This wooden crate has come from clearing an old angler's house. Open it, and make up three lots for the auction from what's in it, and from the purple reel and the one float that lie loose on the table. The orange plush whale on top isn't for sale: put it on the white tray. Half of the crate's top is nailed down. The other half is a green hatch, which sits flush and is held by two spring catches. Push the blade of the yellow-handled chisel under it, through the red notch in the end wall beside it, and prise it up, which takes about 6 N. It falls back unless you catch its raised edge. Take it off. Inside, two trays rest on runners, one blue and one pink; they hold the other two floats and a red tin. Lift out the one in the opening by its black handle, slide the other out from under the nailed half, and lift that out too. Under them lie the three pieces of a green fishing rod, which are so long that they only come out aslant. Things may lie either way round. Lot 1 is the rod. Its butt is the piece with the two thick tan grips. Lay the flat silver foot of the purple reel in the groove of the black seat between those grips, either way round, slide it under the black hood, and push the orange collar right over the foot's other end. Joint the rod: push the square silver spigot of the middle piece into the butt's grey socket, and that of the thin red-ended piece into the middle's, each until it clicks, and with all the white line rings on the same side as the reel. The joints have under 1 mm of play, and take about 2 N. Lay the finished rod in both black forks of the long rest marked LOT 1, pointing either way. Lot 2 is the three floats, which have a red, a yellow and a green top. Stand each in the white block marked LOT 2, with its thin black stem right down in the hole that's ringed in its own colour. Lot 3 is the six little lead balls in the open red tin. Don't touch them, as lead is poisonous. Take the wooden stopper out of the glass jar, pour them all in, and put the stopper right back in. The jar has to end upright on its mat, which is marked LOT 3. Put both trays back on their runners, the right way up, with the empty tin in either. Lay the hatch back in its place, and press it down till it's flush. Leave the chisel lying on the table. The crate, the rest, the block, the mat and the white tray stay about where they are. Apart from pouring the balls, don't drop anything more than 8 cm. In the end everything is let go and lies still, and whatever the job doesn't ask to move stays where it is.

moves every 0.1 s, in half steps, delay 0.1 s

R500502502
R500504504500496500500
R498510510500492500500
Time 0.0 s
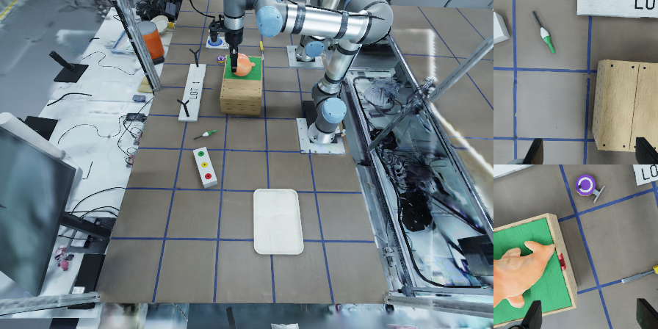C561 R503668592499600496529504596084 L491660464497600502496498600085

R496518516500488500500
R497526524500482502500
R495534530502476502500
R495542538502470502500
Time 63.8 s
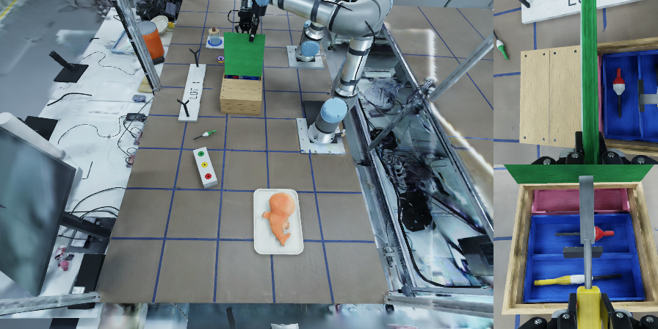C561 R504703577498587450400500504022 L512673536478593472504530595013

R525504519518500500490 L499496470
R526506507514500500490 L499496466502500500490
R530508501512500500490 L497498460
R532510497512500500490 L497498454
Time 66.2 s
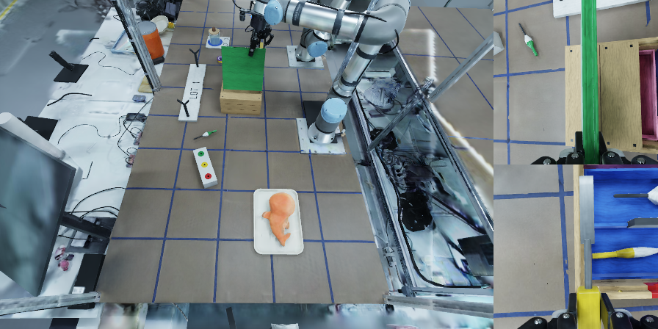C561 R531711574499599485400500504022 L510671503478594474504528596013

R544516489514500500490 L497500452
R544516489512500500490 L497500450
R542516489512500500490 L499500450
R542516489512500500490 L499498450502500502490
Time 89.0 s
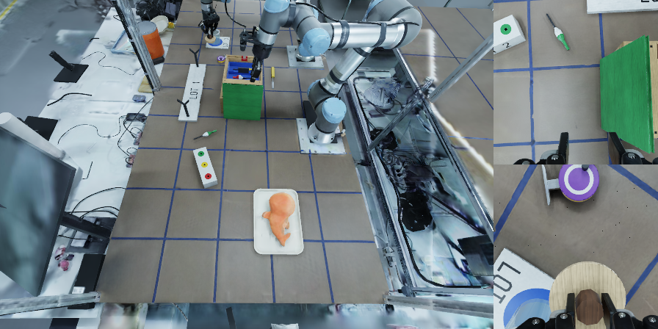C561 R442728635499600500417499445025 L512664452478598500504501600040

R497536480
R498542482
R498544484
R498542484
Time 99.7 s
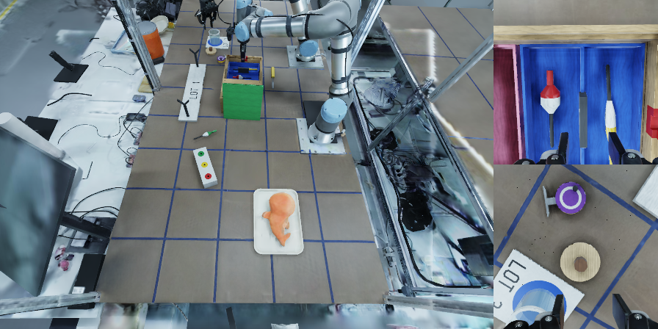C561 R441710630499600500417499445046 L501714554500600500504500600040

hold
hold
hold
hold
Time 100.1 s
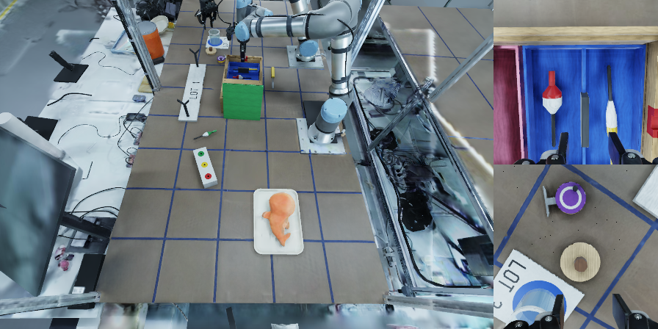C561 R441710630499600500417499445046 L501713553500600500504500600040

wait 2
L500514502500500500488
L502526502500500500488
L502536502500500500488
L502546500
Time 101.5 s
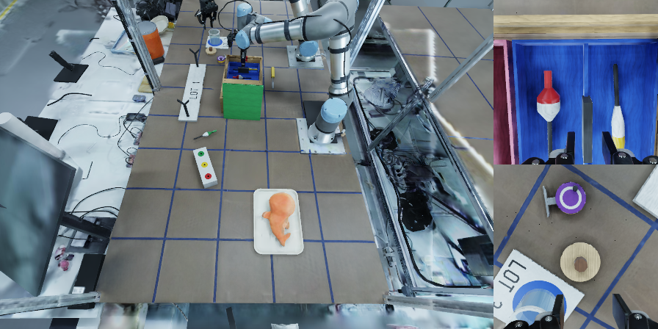C561 R441710630500600500417499445046 L502723553500600500504500600028

L500528500
L500524500
L500522500
L500520500
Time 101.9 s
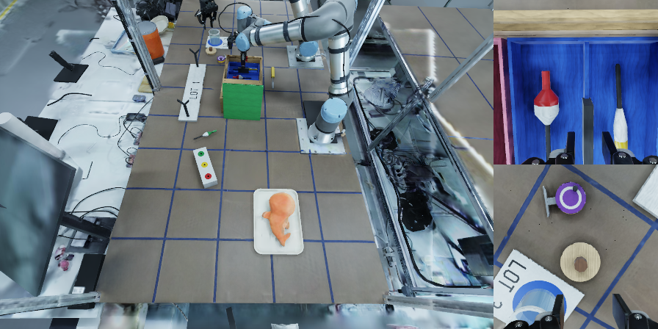C561 R441710630500600500417499445046 L502726553500600500504500600028

L498518500
L498518500
L498516500
L498514500
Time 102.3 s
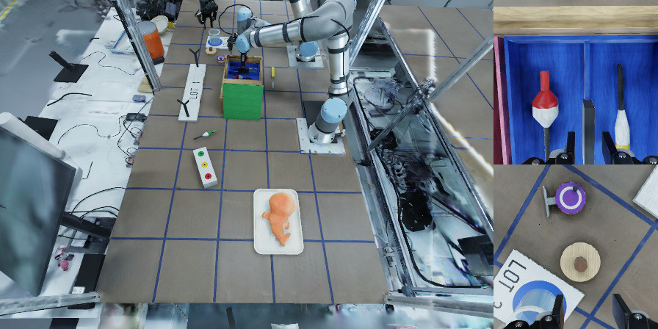C561 R441710630500600500417499445046 L502728553500600500504500600028

L498512500
L498512500
L498512500
L500512500
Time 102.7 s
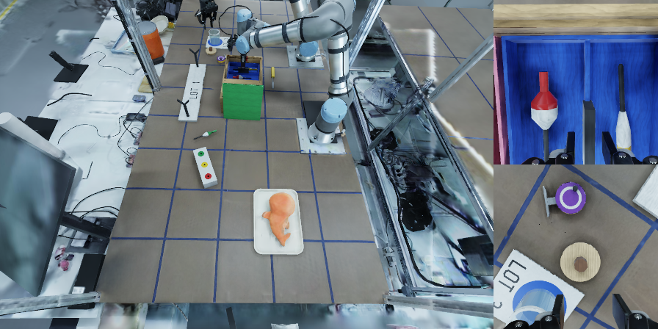C561 R441710630500600500417499445046 L502729553500600500504500600028

L500512500
L500512500
L498512500
L498512500
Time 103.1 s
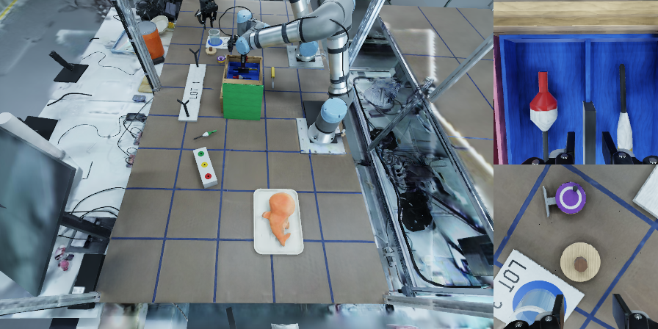C561 R441710630500600500417499445046 L502730553500600500504500600028

L498512500
L498512500
L498510500
L498508500
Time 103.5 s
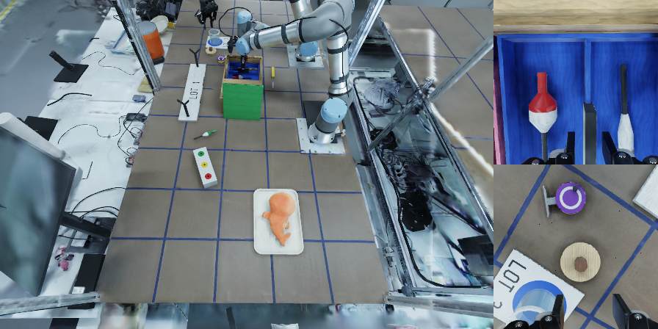C561 R441710630500600500417499445046 L502731553500600500504500600028

L498506500
L498506500
L500504500
hold
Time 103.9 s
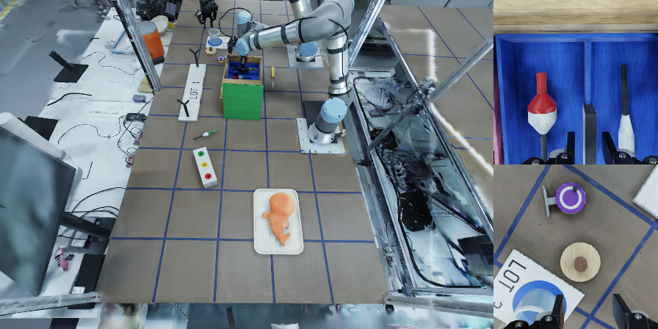C561 R441710630500600500417499445046 L502732553500600500504500600028

hold
hold
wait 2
L500500500500500500472
L500500500500500500472
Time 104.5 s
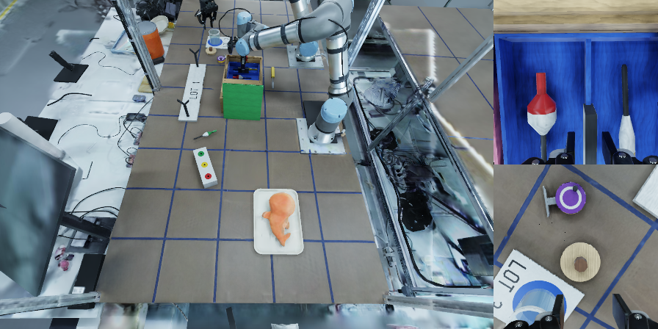C561 R441710630500600500417499445046 L502732553500600500504500600028

L500500500500500500472
hold
L500500500500500500482
L500500500500500500489
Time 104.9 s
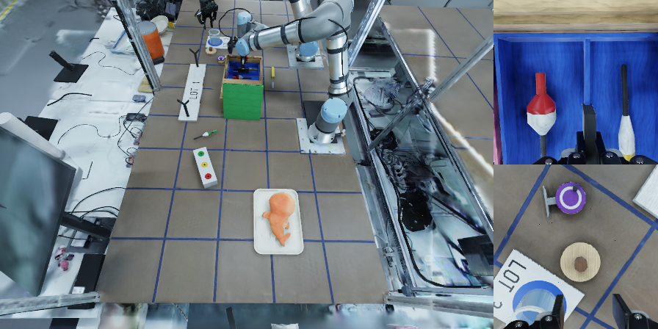C561 R441710630500600500417499445046 L502732553500600500504500600011

L500500500500500500489
L500500500500500500489
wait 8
L500488500
L500478500
L500466500
L498456502
L498440502
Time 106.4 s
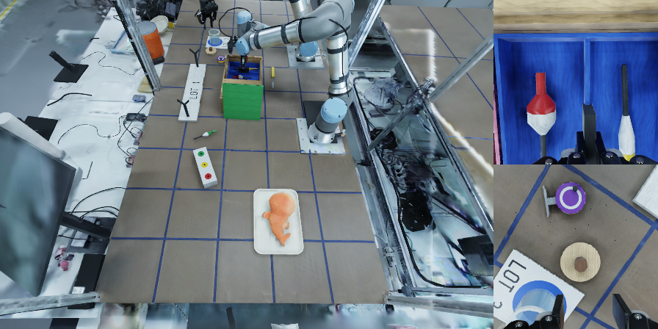C561 R441710630500600500417499445046 L502731553500600500504500600011

L498428502
L500396502
L500366500
L500348500
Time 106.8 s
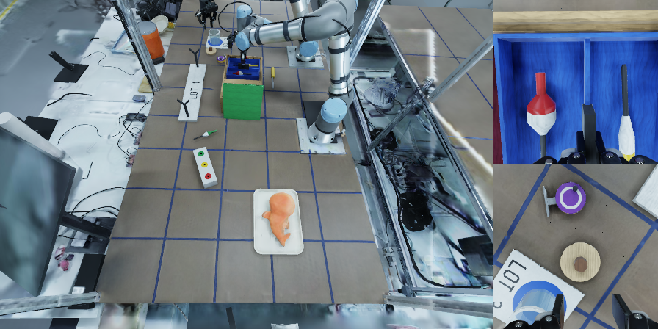C561 R441710630500600500417499445046 L502723553500600500504500600011

L500340500
L500376500
L500414500
L502448500
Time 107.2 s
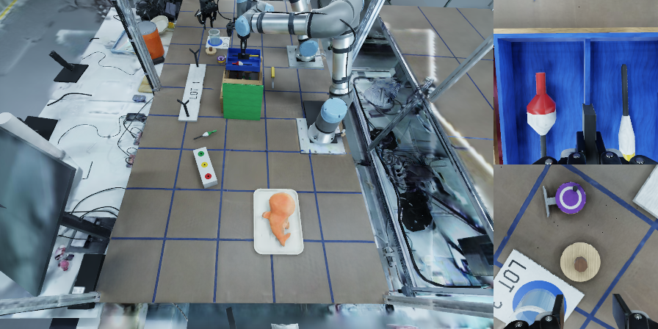C561 R441710630500600500417499445046 L502706553500600500504500600011

L500472502
L500486502
L500496502
hold
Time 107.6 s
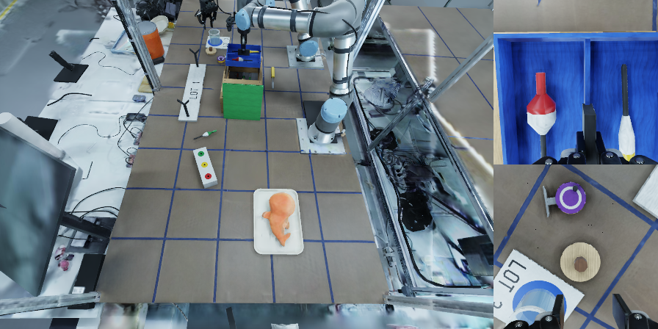C561 R441710630500600500417499445046 L502700553500600500504500600011

L500508502
L500508500
L500508500
L500508500
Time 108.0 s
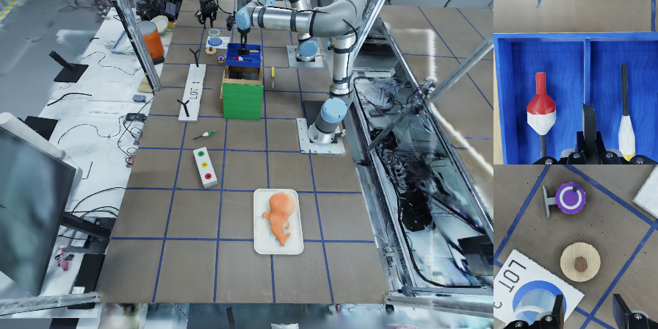C561 R441710630500600500417499445046 L502700553500600500504500600011

L500506500
L500504500
hold
hold
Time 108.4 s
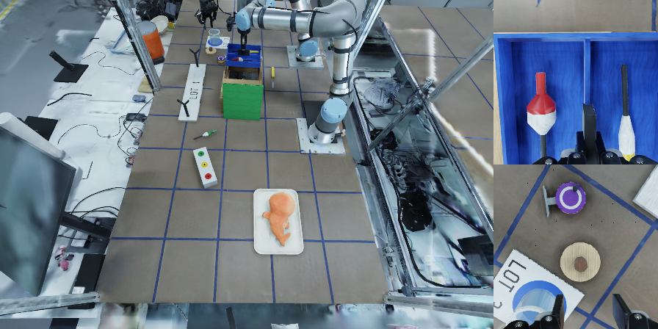C561 R441710630500600500417499445046 L502701553500600500504500600011

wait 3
L482488484500494500490
L432462444500478500490
L369426379500452500490
L309386303500426500490
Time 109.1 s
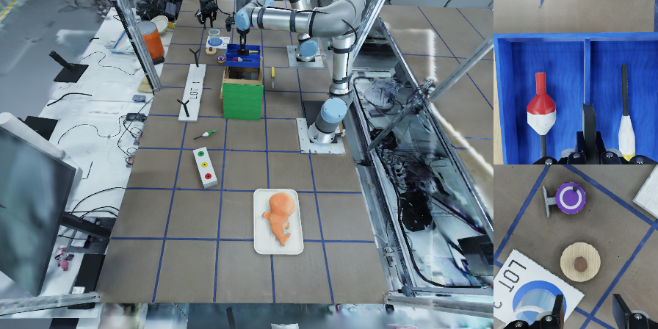C561 R441710630500600500417499445046 L499699551500600500501500600011

L333400322500434500490
L316376267500420500490
L367406319500440500490
L358386270500428500490
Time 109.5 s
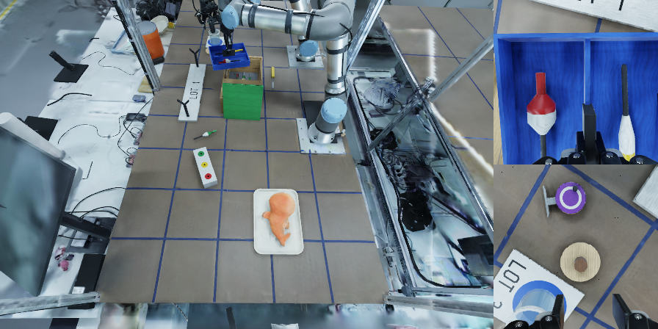C561 R441710630500600500417499445046 L478687529500600500473500596011

L399414323500446500490
L396398283500434500490
L410396274500434500490
L431418318500448500490
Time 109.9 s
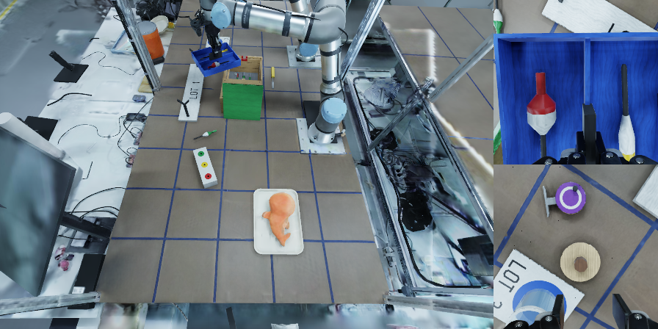C561 R441710630500600500417499445046 L464675505500600500448500586011

L450432347500456502490
L471458403500472502490
L482474440500482500490
L491484468500490500490
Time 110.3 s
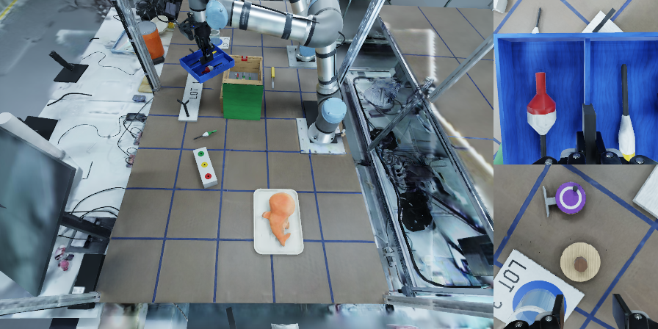C561 R441710630499600500417499445046 L457666486500600500433500574011

L496490484
L498496492
L498498496
hold
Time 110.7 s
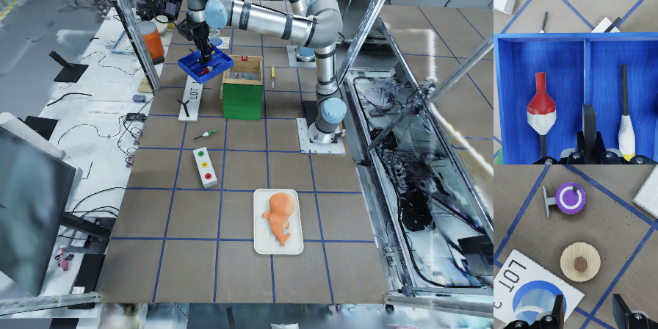C561 R441710630499600500417499445046 L456665483500600500431500572011

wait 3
L500508492
L497526468500494500490
L496554432500484500490
L497584388500472502490
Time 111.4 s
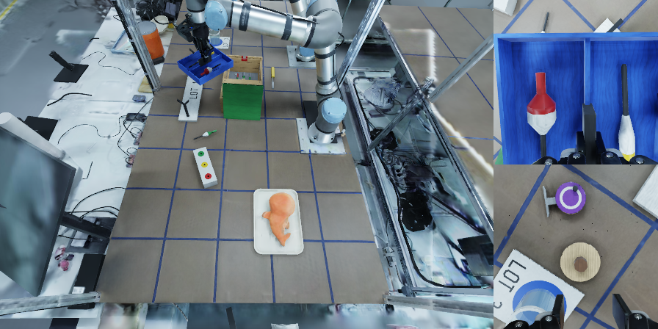C561 R441710630499600500417499445046 L455666481500600500430500571011

L506616346500462502490
L521648307500452502490
L544674281500444500490
L543640325500454500490
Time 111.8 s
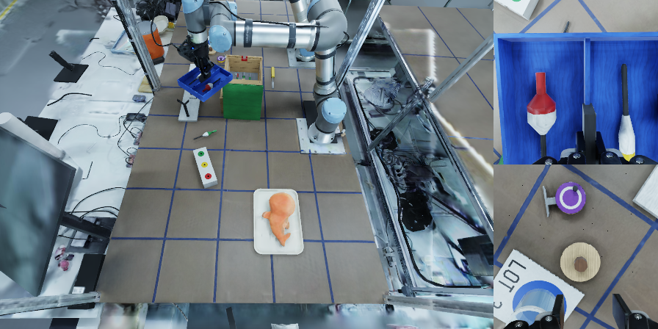C561 R441710630499600500417499445046 L456679465500600500420500560011

L567652318500450500490
L593662315500446500490
L580628356500458502490
L604642349500452502490
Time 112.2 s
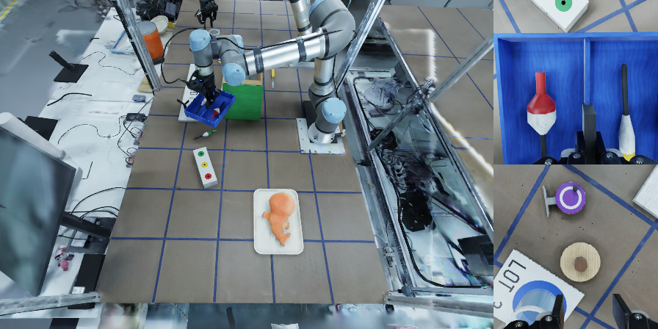C561 R441710630499600500417499445046 L463698441500600500409500542011

L626648355500450502490
L650656356500446500490
L623622393500458500490
L630616407500458500490
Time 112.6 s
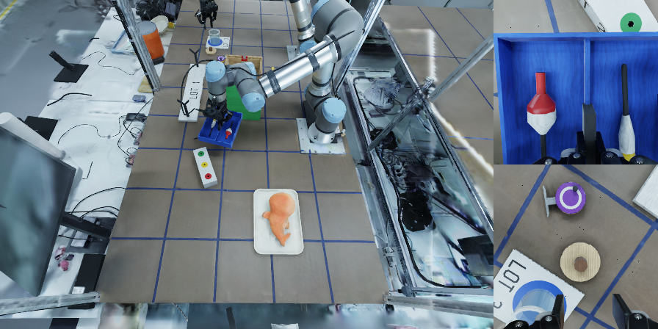C561 R441710630499600500417499445046 L477716423500600500403500522011

L624604425500462500490
L616592439498466500490
L595572453498472500490
L565548472498482500490
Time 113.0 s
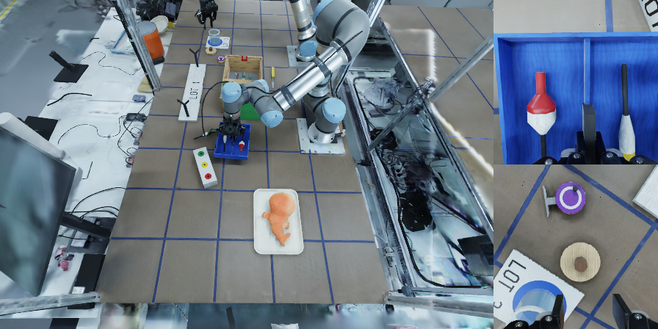C561 R441710630499600500417499445046 L491729413500600500400500506011

L540526483500490500490
L522514491
L510506496
L506502498
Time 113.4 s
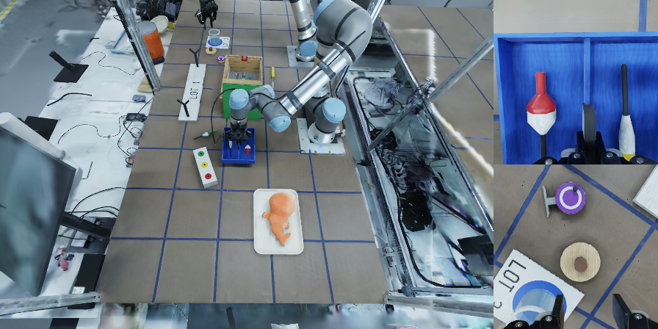C561 R441710630499600500417499445046 L497734411500600500400500500011

hold
hold
hold
hold
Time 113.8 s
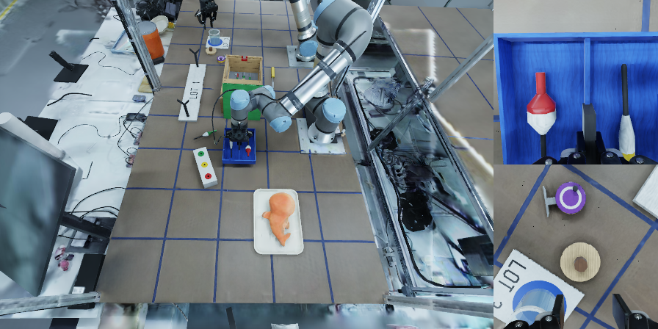C561 R441710630499600500417499445046 L498734410500600500400500500011

hold
L498508502
L498516502
L498524502
L500530502
L500530502
L500528502
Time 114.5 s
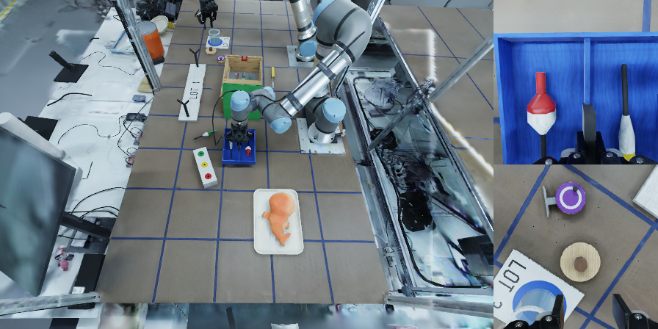C561 R441710630499600500417499445046 L498736410500600500400500500011

L500526500
L500522500
L500520502
L500518502
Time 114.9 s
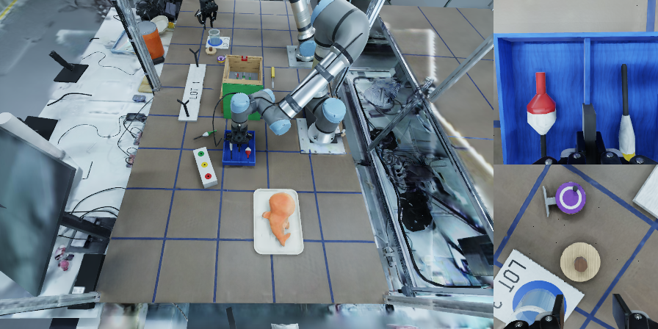C561 R441710630499600500417499445046 L498739410500600500400500500011

L500518502
L500518502
L500516502
L500516502
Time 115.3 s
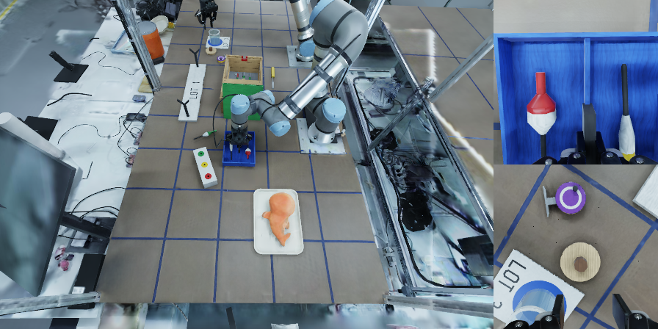C561 R441710630499600500417499445046 L498741410500600500400500500011

L500514502
L500512502
L500512502
L500510502
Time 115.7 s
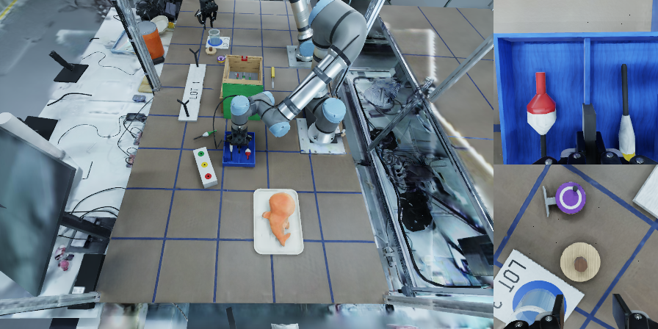C561 R441710630499600500417499445046 L498742410500600500400500500011

L500510500
L500510500
L500510500
L500510502
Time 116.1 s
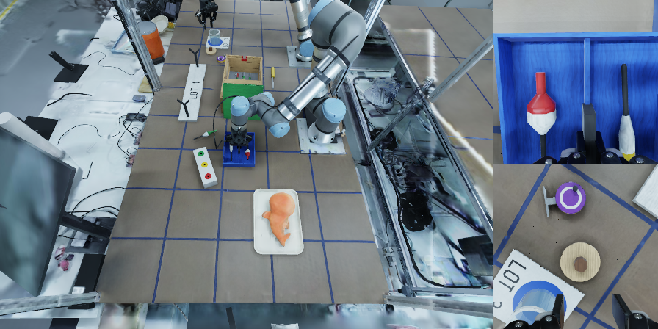C561 R441710630499600500417499445046 L498743410500600500400500500011

L500510502
L500510502
L500510502
L500510502
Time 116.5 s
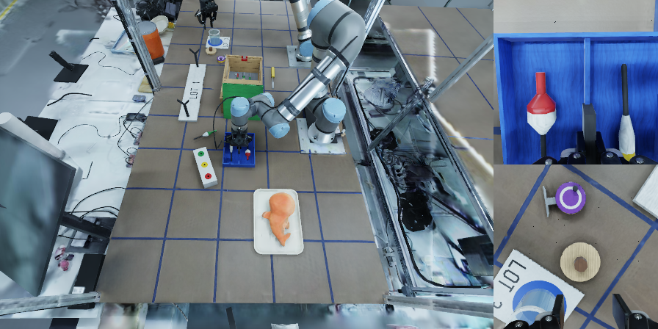C561 R441710630499600500417499445046 L498744410500600500400500500011

L500510502
L500508502
L500506502
L500504502
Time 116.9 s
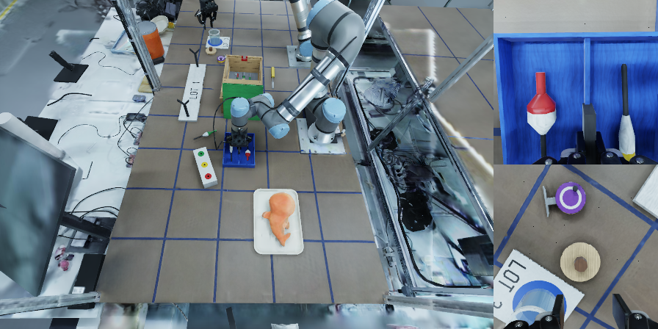C561 R441710630499600500417499445046 L498744410500600500400500500011

L502504502
hold
hold
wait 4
L500500498500500500514
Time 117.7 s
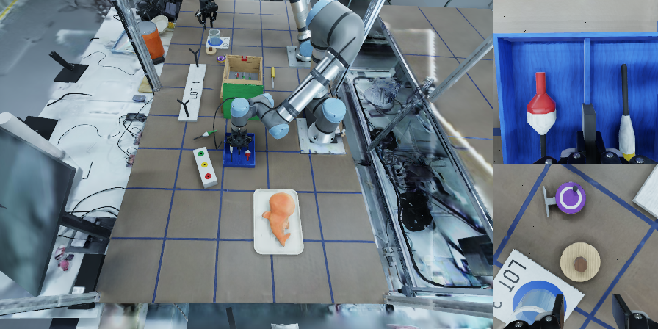C561 R441710630499600500417499445046 L498745411500600500400500500011

L500500498500500500513
L500500498500500500513
L500500498500500500513
L500500500500500500511
